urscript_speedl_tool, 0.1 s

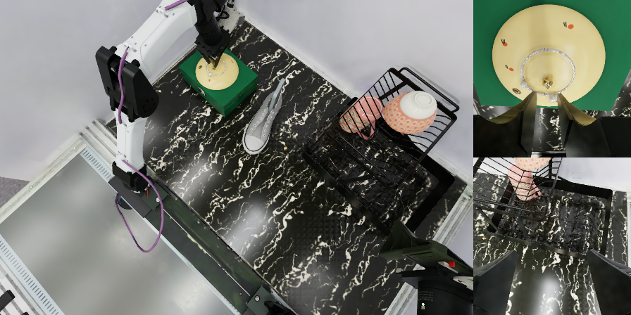R 332 417 -48, 47 34 81, 86 2 -51, 84. L -79 618 479, 17 97 20, 75 1 -66, 24. Camera 763, 0 97 24, 100 0 0

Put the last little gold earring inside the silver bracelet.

speedl(in_tool([0.000, 0.000, 0.000, 0.00, 0.00, 0.00]), a=5) # right
rq_move(0) # right
speedl(in_tool([-0.008, 0.202, -0.062, 0.03, 0.08, 0.29]), a=5) # left
rq_move(179) # left
